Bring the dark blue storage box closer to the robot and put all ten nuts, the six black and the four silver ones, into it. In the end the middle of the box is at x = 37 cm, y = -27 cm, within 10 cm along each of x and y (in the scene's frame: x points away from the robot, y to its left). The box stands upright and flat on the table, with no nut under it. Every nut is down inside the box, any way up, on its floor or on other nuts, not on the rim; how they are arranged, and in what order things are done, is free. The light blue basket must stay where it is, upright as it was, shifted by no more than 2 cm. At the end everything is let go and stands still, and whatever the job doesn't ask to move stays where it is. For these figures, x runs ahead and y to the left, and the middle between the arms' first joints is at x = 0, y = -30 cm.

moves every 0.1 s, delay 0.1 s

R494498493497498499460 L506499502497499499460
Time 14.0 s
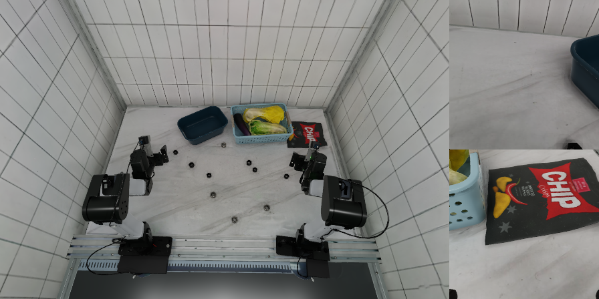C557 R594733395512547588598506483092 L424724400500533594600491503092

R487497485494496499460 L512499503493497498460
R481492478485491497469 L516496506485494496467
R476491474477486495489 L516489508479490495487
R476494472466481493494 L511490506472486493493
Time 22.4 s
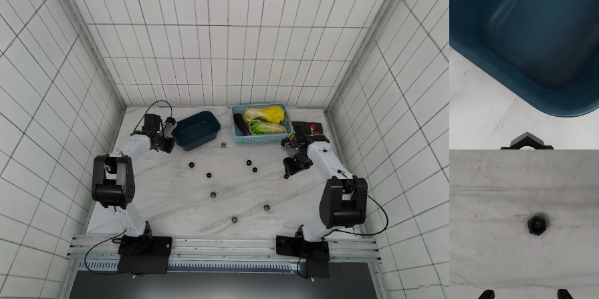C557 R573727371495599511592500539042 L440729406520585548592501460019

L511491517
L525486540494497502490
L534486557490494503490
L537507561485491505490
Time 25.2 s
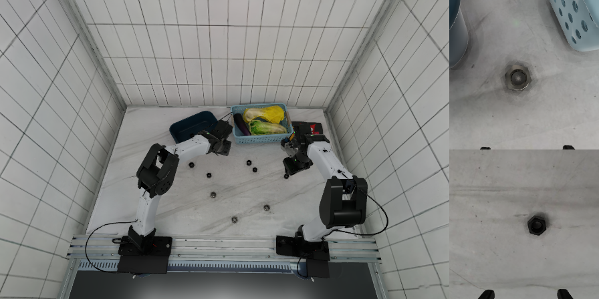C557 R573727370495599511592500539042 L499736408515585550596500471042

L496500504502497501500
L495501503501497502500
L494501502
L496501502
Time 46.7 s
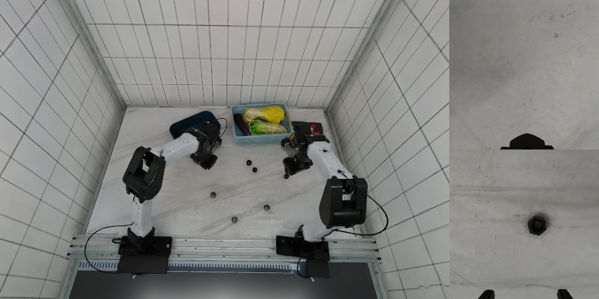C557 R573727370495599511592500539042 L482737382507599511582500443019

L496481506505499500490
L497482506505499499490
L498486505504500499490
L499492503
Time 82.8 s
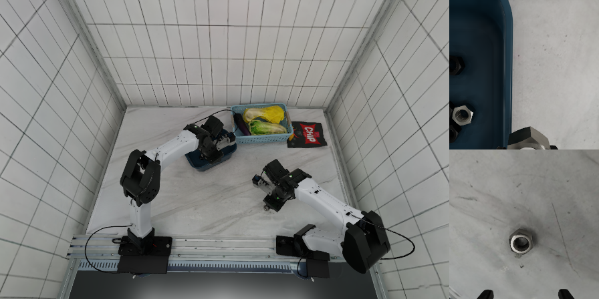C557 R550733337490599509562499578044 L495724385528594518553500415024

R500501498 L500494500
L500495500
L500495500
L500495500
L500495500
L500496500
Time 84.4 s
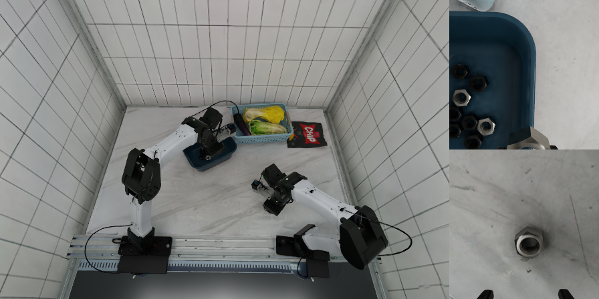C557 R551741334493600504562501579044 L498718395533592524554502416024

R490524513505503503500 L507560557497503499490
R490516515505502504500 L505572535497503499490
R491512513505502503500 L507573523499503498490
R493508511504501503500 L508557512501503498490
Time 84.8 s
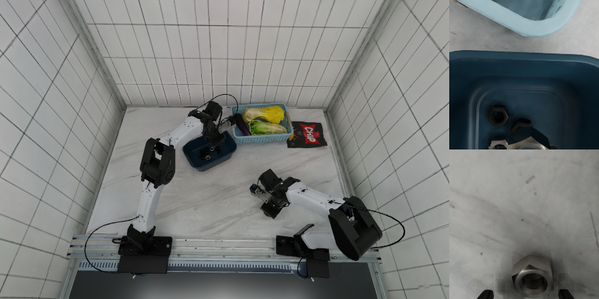C557 R550749335492600504563501578044 L498733412533592522555501416024

R494507509503501502500 L507545508501503498490
R495504507503501502500 L505532505
R495503507503501502500 L503526503
R496503507503501502500 L501523500498501500518
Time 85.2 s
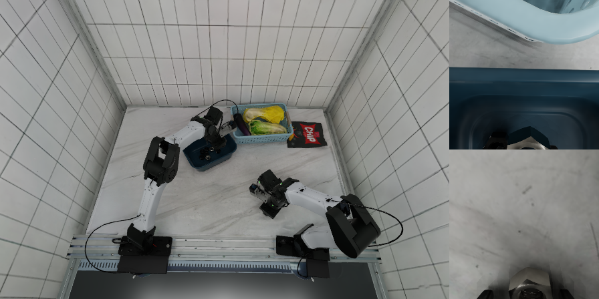C557 R549751335492600505563501577044 L500740415536590524553502415024

R496503507503500502500 L500522498497501501518
R496503507503500502500 L495510494496500501516
R496503507503500502500 L491498492496499502500
R496504507503500501460 L470482481494491503500
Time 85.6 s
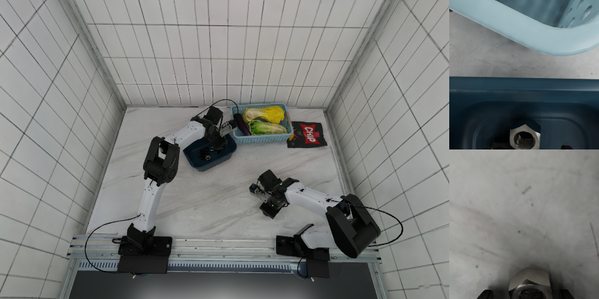C557 R549751335492600505564501577044 L500740415537590525553502415040

R496503507503500502460 L451464471494483503500
R496503504501500502476 L431457462493472504500
R496503503501500501476 L422458462494463504500
R493492506501500502477 L418474459492457506500
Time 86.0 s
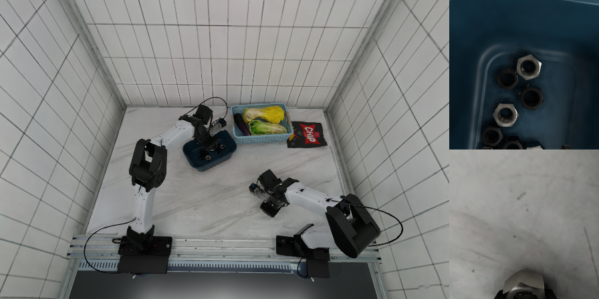C557 R549751336492599507564500577024 L486729407531591526566499425040

R490481509 L417491456488453507500
R476467521502501503490 L415501454487453507500
R464455532503502503490 L414503453487455507500
R466462530503502503490 L417504453489463506500
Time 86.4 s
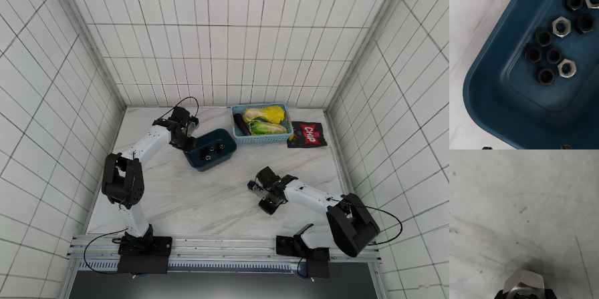C557 R545746340490599508563500578024 L461720395516594530592497460040

R476473521501503502490 L422504455491471506500
R492487507 L442507464493482505500
R499493501 L459509472494490504500
R499494501 L480510483495496503500
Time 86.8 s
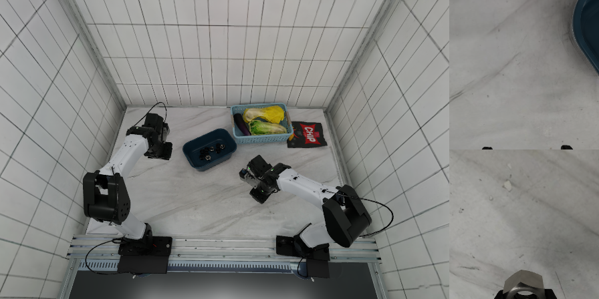C557 R537739347488599511564500577024 L437718384505596528599498489040

R498493502 L490511488495499503500
R497493503 L495510492496500502500
R497493504 L496510493496500502500
R497493504 L496510493496500502500
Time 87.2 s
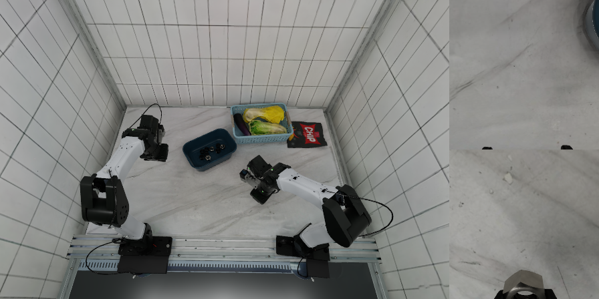C557 R538739346489599509565500576024 L435718382504596528600499491040

R498495503 L496509493496500502500
R499498501 L497508494496500502500
L497506496497500502500
L498504498
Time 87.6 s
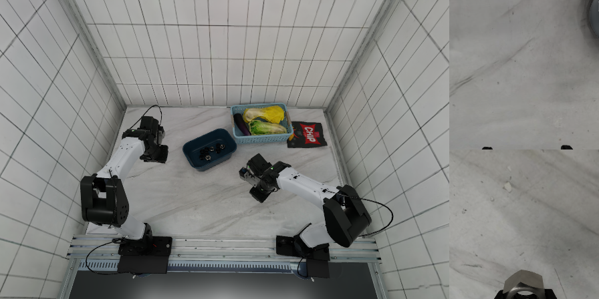C557 R537737347488599511565500576024 L434719381503597526600499491040

L499504499
L500503499
L500503500
L500503500
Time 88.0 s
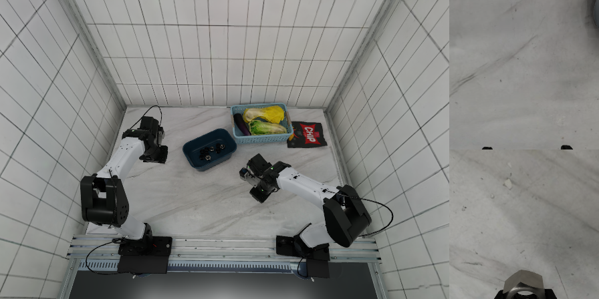C557 R537737347488599510565500576024 L434720380502597525600500491040

L501503500
hold
hold
hold
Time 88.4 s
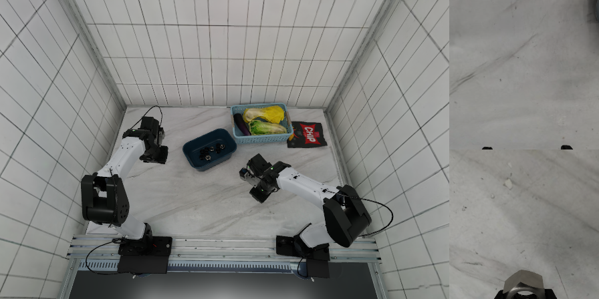C557 R537737347488599510565500576024 L434720380502597524600500491040

R490493509
R479487518501500500490
R459477536503501503490
R446471548505503504490
R438472555507505506490
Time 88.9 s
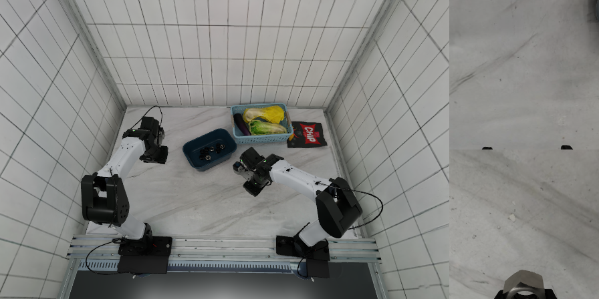C557 R528732354486598511564500576024 L434721380502597524600500491040

R436476557508506508490
R438484556509507509490
R437488559510508509490
R434495562512509510490
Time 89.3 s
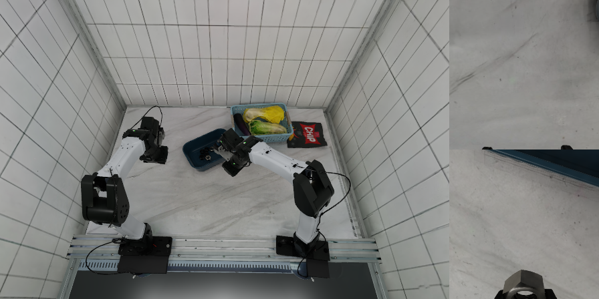C557 R506725373478595520567501574024 L434721380502597524600500491040

R430499565513509512490
R432512565513509511490
R434522565513509511490
R446540555511508509490
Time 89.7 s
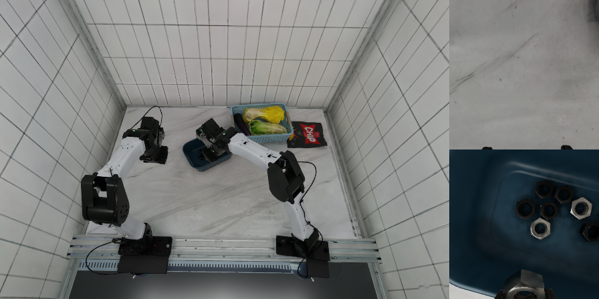C557 R483728392469590530572501570024 L434721380502597524600500491040

R457553545509506507490
R475546530507505505490
R485532522507504505490
R491509516507503505490
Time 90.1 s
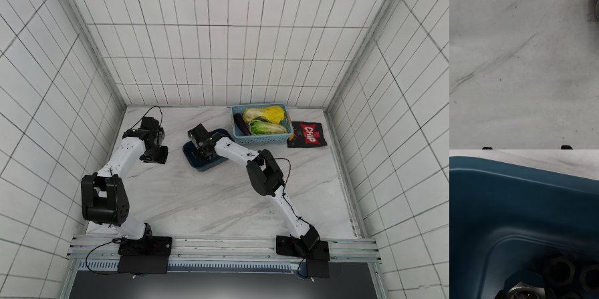C557 R471745403467587536575501566024 L434721380502597524600500491040

R496507510505502502490
R499507507503502500519
R501507506503502500519
R506494504502502500517
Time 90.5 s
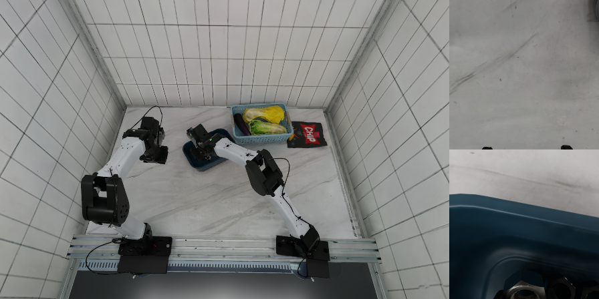C557 R469745405464585539575502566033 L434721380502597524600500491040

R510481503502502499500
R534466496500505498500
R556450491499508498500
R575439487498512498500
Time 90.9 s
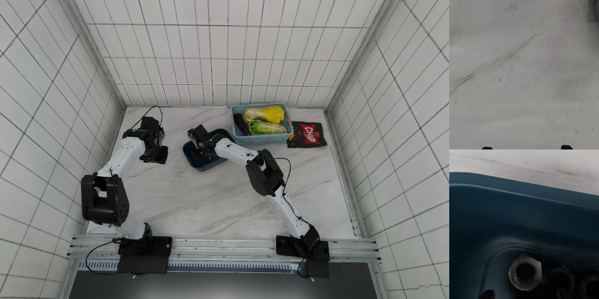C557 R473744402467587536576501566042 L434721380502597524600500491040

R583436491499516500500
R588451490497519498500
R591469483493521496500
R591482478490522494500
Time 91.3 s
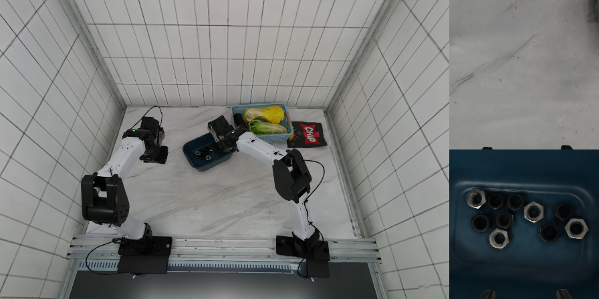C557 R497726397472588538584503554042 L434721380502597524600500491040

R593487475489522493500
R595487475489522493500
R596488474490522493500
R596492473491519493500
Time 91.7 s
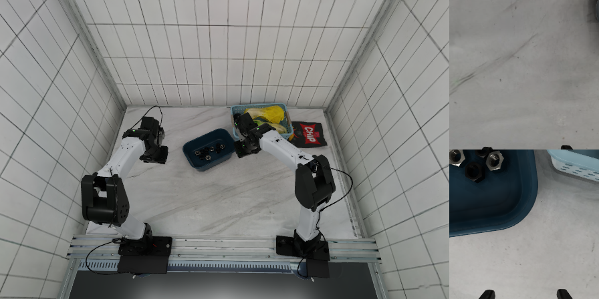C557 R525721391484593532594504534042 L434721380502597524600500491040

R595497470491517493500
R588502471493512494500
R581505472494507495500
R560506478497502497500
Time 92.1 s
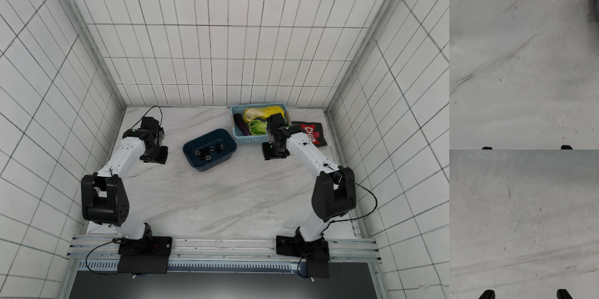C557 R554719383495596526599502513042 L434721380502597524600500491040

R541506484
R520504490500497499500
R507501494500496499500
R503499497501497500500
